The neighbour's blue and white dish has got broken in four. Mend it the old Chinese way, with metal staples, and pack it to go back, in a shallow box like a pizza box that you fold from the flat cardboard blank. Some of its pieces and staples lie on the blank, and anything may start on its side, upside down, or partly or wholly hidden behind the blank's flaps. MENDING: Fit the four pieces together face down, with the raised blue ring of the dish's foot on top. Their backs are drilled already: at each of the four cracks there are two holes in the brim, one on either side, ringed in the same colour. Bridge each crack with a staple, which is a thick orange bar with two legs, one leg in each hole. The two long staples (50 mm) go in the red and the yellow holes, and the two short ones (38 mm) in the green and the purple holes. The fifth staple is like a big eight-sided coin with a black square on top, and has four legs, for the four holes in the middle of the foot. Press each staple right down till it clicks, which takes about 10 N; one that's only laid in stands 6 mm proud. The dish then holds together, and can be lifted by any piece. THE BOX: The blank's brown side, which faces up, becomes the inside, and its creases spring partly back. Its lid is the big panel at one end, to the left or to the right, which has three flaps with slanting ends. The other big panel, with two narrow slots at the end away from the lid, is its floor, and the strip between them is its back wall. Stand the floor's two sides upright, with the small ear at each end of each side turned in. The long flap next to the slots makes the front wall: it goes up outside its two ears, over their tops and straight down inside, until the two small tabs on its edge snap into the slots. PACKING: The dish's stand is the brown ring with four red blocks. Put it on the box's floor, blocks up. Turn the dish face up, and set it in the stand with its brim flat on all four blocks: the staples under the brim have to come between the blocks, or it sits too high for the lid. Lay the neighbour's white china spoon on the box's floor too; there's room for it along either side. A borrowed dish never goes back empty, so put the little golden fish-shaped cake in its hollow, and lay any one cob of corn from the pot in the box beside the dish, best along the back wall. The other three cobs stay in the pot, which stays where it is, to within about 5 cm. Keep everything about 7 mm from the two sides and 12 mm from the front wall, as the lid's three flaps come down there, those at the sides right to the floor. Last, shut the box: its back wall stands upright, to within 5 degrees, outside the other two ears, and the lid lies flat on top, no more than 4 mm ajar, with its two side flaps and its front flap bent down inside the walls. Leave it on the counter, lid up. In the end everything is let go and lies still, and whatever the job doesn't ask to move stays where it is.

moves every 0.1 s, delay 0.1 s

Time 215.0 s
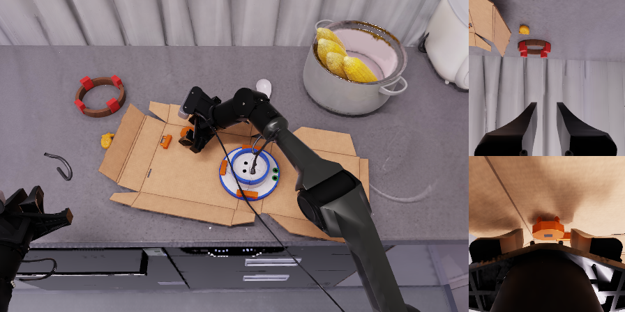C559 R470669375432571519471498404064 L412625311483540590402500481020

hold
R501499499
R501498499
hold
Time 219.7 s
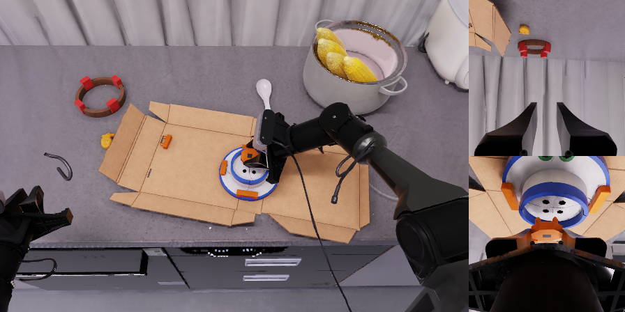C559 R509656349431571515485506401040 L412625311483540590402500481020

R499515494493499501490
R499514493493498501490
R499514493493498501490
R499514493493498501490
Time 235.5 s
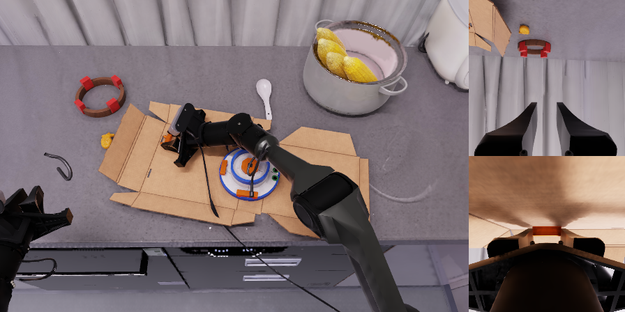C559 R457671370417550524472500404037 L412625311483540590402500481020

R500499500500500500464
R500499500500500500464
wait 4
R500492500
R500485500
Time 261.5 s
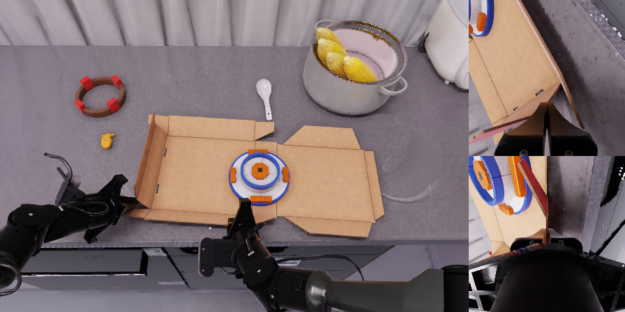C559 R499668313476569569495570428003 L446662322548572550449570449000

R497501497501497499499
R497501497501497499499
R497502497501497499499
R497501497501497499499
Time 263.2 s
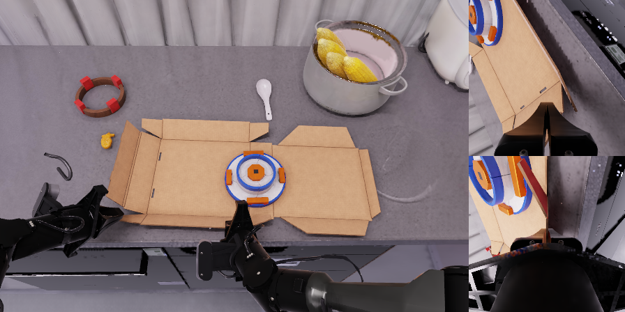C559 R497668311473569567498569428003 L441654313550571550449570451000

R499501497 L494493500
R499501497501497499499 L496496501
R499501496500497500499 L497498503
R499501495500497500499 L497498504
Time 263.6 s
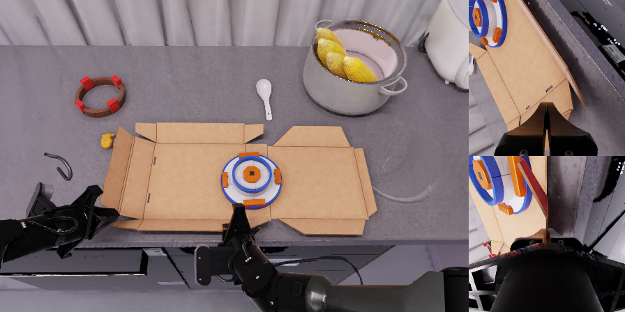C559 R496668310472569567500569428003 L440652312550571549449570451000

R499501494500497500499 L497498504
R499502494500497500499 L497499504
R500502496 L498500503
R502501498 L498500502
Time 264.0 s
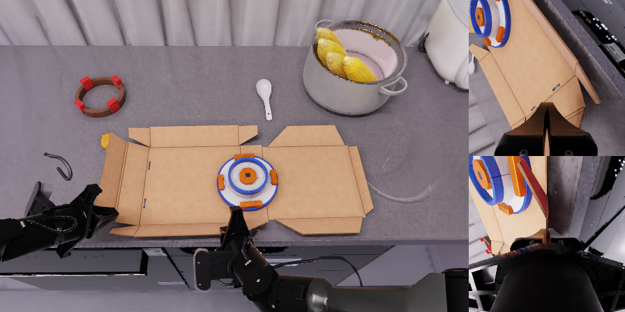C559 R495668308469569565502569428003 L440652312550571550449570451000

R503501499 L498501502
R503501499 L499501501
R503502500
R503501500
R503501500
R503501501
R503501501
R503501501
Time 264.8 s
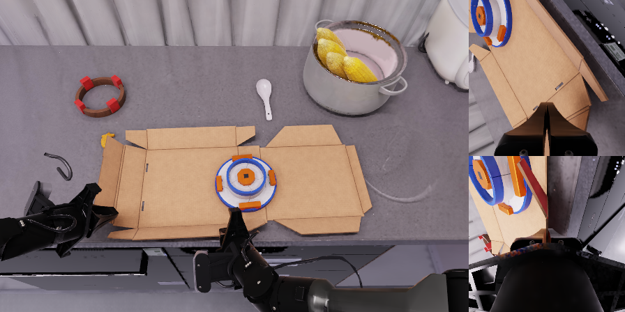C559 R495668308468569565503569428003 L440652312550571550449570450000

R503501501
R503501501
R502501501
R502501501
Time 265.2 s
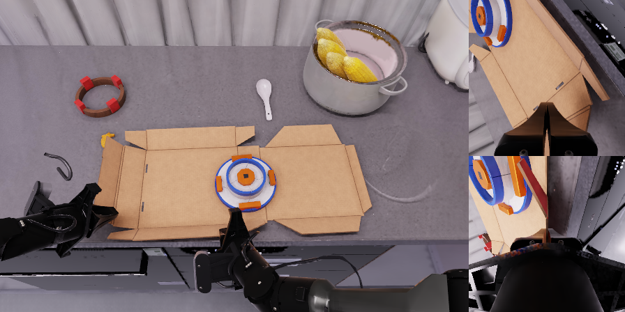C559 R495668308468569565504570428003 L440652312550571550449570450000

R502501501 L498485504505497501526
R502501501 L497470509510494503526
R502501501 L496460503514483499518
L496456495516473495500
L498490482507469488500
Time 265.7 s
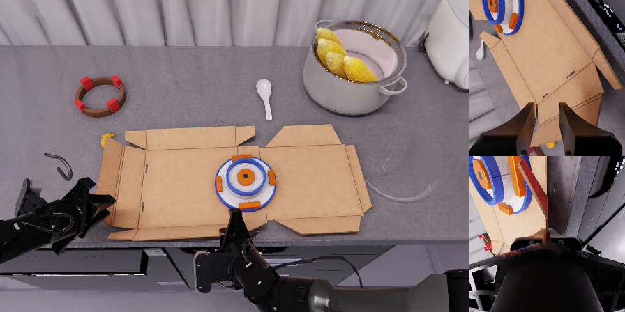C559 R495668308468569565504570428003 L438642313541565564457576451025

L498526474497469483500
L497548474490476485500
L497551479488482489500
L496539486491489494500
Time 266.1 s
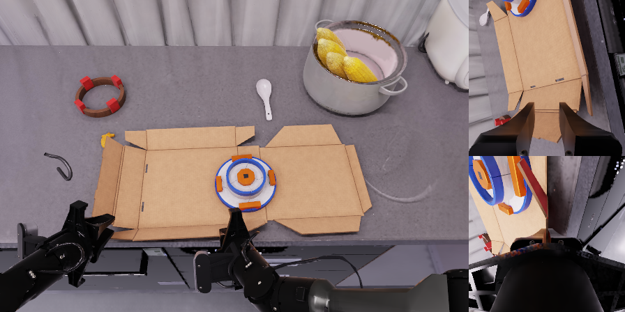C559 R495668308468569565504570428003 L440653303533564569486576436025

L496532490492493497500
L496521496496496500500
L497514502499496500500
L499513510500497501500
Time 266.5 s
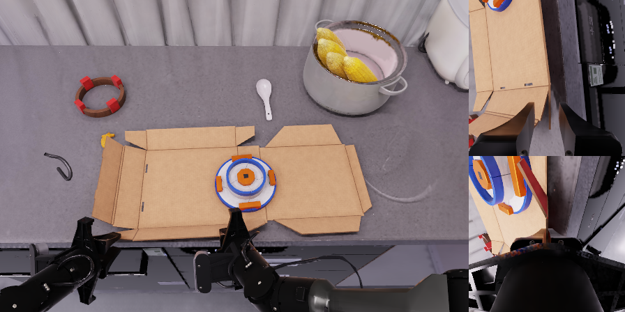C559 R495668308468569565504570428003 L440661300533568565492571430025

L502515515
L502514516
L500512515502498501500
L498508510502498502500
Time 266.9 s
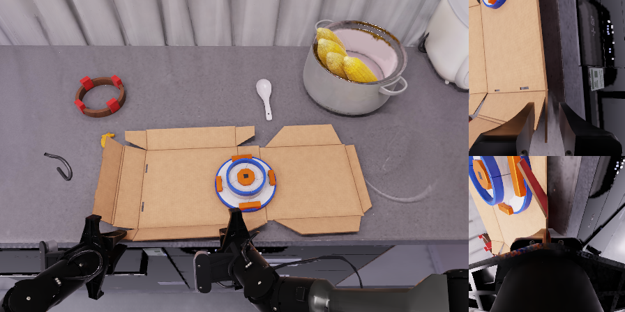C559 R495668308468569565504570428003 L442666303533569565494570429026

L497504506502499503500
L497502503501500503500
L497502502
L496503502500500503500
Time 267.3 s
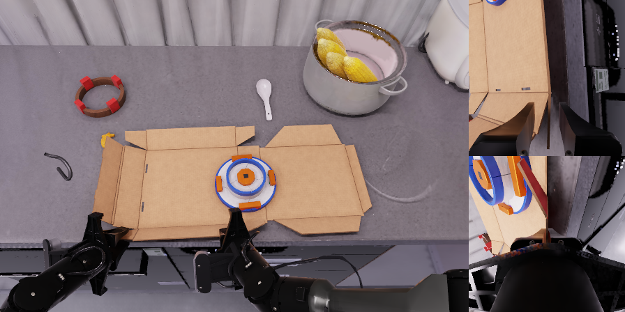C559 R495668308468569565504570428003 L442667305533568566495571430026

L496502502501500503500
L497501502501500503500
L498501501
hold
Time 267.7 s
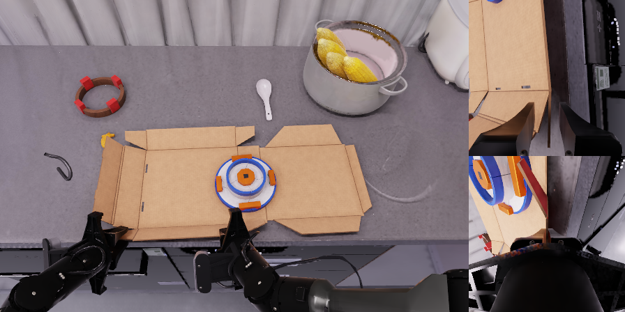C559 R495668308468569565504570428003 L441667305531568566493571430026

hold
hold
L500500500500500500482
L500500500500500500482
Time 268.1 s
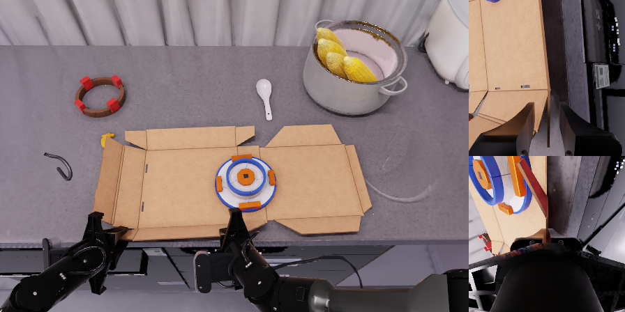C559 R495668308468569565504570428003 L441667305531568566493571430021

L500493505502503503491
L500485510504505506500
L501481514504513514500
L502479515504519520500
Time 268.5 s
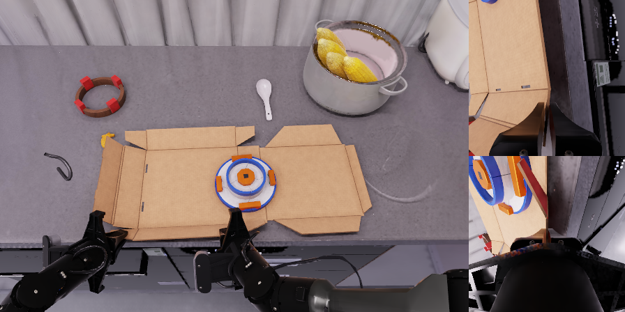C559 R495668308468569565504570428003 L441667306530570565486571431005

L504479515504523523500
L505479515504524524500
L506480514504524525500
L506481514505524525500
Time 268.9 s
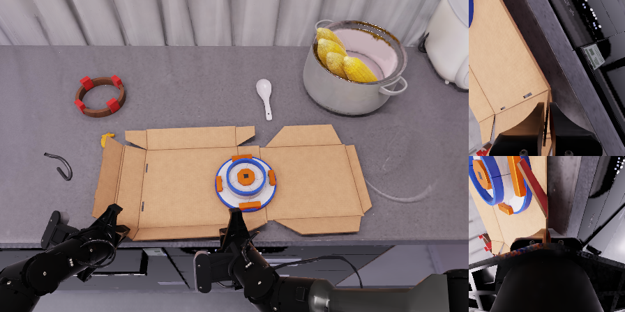C559 R495668308468569565503570428003 L442665308527579555450560438005

L507483513505523525500
L508485512505524525500
L508487511504524525500
L509488510504525525500
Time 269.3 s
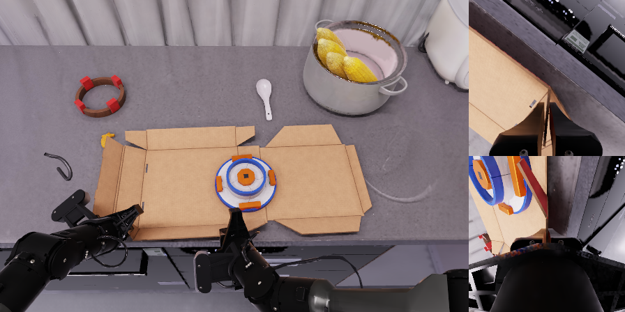C559 R495668308468569565504570428003 L444664309516588545416536459005

L506494505503522522500
L502501500501518520500
L500501500501511512500
L499499501501506507500
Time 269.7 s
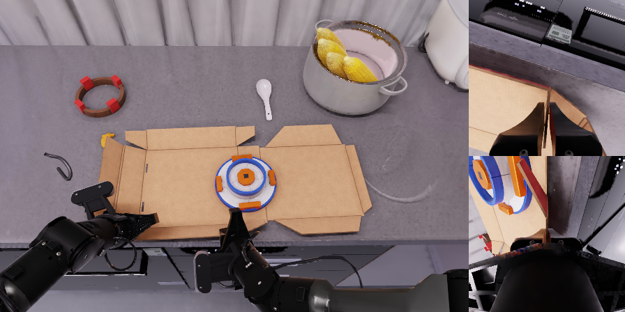C559 R495668308468569565504570428003 L446665309507591541404517478005

L498496502502502503500
L498494503503501502500
L498494503503501502500
L498494503503501501500
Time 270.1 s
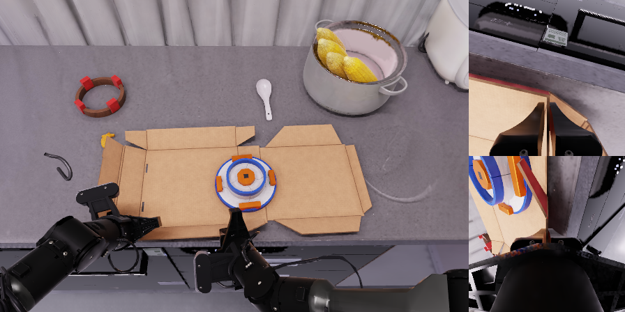C559 R495668308468569565504570428003 L447665309506591540403515479005

L498494503
L498495503
L498495502
L498496501
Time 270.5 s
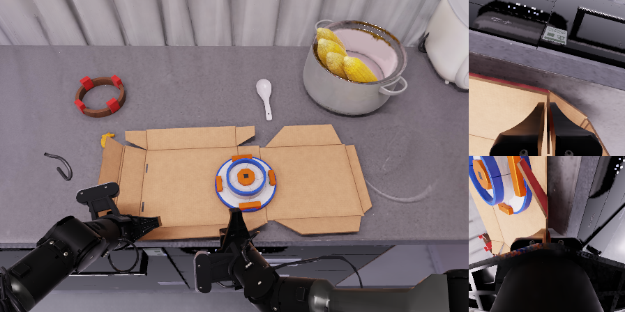C559 R495668308468569565504570428003 L446665309505591541403515480005

L499497501
hold
hold
hold
L500500500500500500519
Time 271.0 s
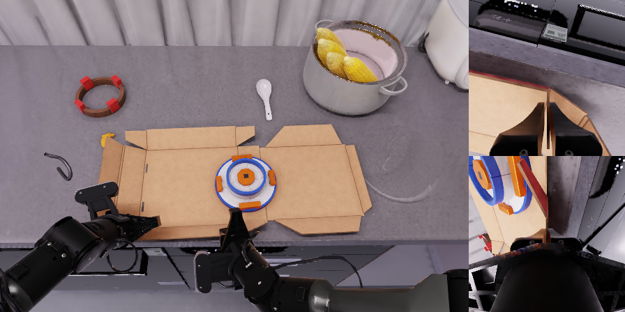C559 R495668308468569565504570428003 L446664309506591542403515480005

L500500500500500500519
L500500500500500500511
hold
hold
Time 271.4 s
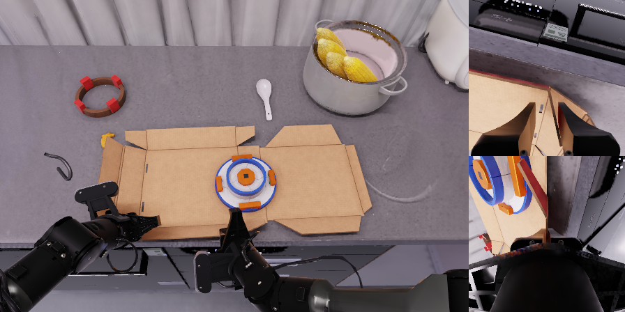C559 R495668308468569565504570428003 L446664309506590542403515481024

hold
L500499499
L499497498
L500482496501500500500
L502467494502500499500
L512444516505501496500
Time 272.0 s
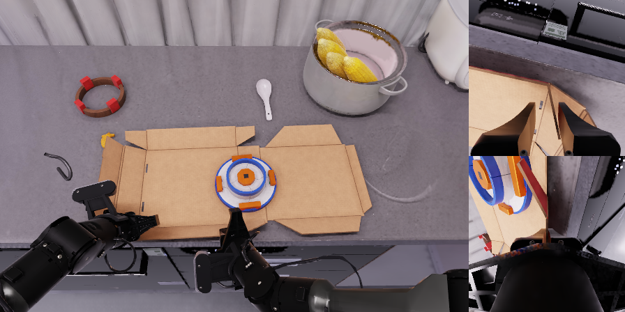C559 R495668308468569565504570428003 L446660309506590543403516480024

L523429538508501494500
L528437557506503494500
L527455564501503497500
L524474569497505499500
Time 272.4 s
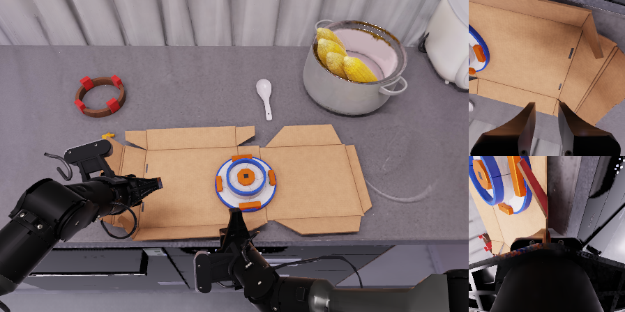C559 R495668308468569565504570428003 L453639322512585551404523484024

L522482571497506499500
L518491574497507498500
L515497575497508497500
L510507571497508497500
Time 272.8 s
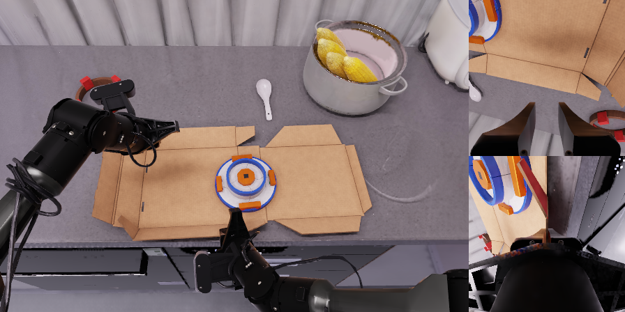C559 R495668308468569565504570428003 L459634347514587547403522489024

L506514567497509497500
L502520557497508497500
L499522550497508496500
L498522539497507495500
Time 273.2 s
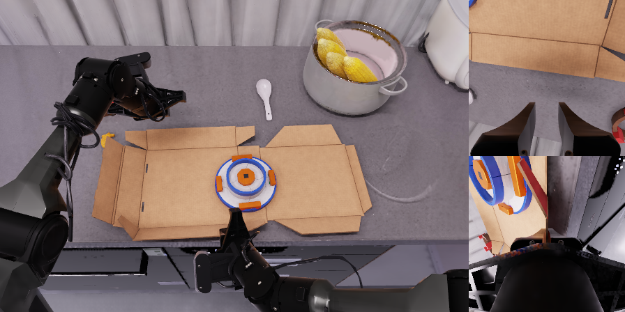C559 R495668308468569565504570428003 L459644371518590539402521496024

L497520532498507495500
L498516522498506495500
L498512516498506495500
L500507507498504495500
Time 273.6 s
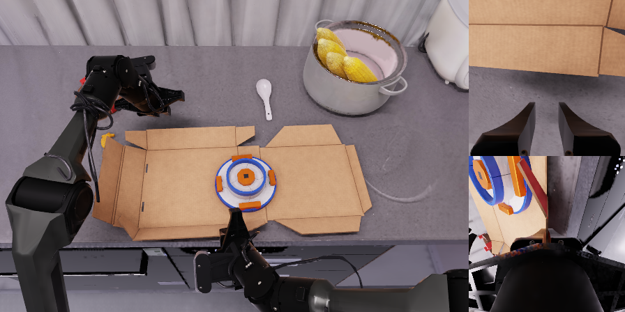C559 R495668308468569565504570428003 L455661383521593530402522501024

L501502502498503495500
L503494498499502495500
L505487496500501495500
L508480495502501495500
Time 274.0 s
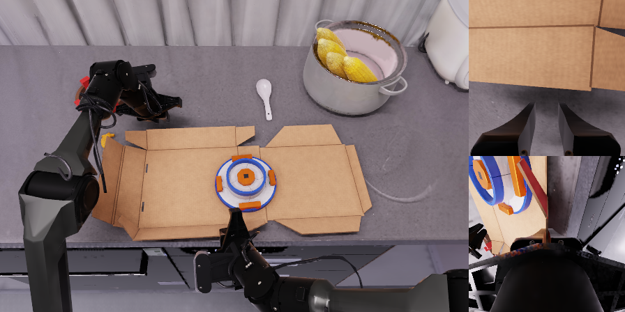C559 R495668308468569565504570428003 L453668384522594525403522502024

L510476495503501495500
L509476496503501495500
L509476496503500495500
L509475496503500495500
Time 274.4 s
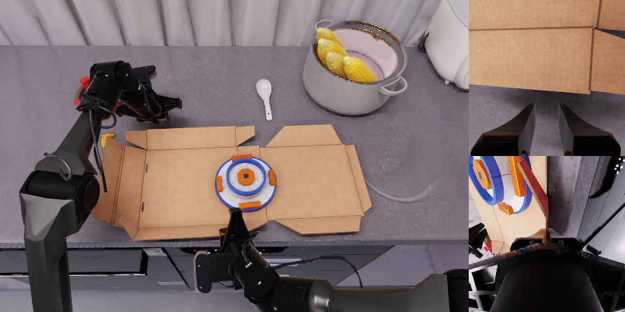C559 R495668308468569565504570428003 L453669384522594525403522503024

L509476496503500495500
L509475496503500495500
L507477496503500496500
L505482496502500497500
L503491497
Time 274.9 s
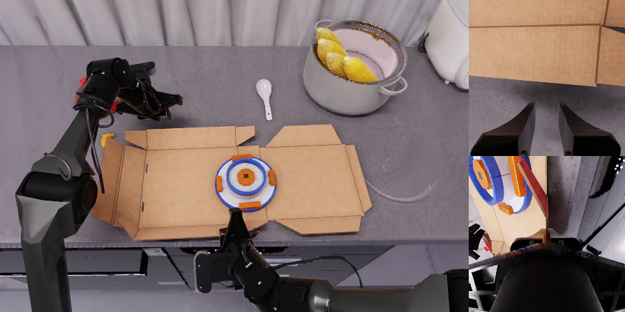C559 R495668308468569565504570428003 L455663383526593527403526503024

L502498498
L501502499
hold
hold
